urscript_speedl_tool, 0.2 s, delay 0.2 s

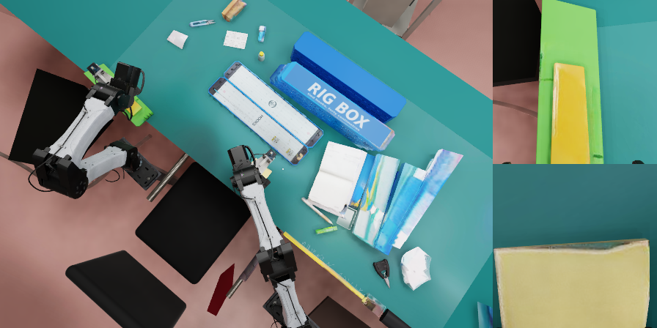R 21 1079 135, 16 97 17, 71 1 -71, 81. L -450 963 413, -46 76 45, 71 1 71, 70. Camera 1091, -1 99 16, 100 1 0

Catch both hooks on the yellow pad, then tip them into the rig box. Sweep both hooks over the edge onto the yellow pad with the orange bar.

speedl(in_tool([0.000, 0.000, 0.000, -0.01, 0.01, 0.00]), a=5) # right
rq_move(63) # right
speedl(in_tool([0.002, 0.000, 0.001, 0.00, 0.00, 0.00]), a=5) # left
rq_move(64) # left
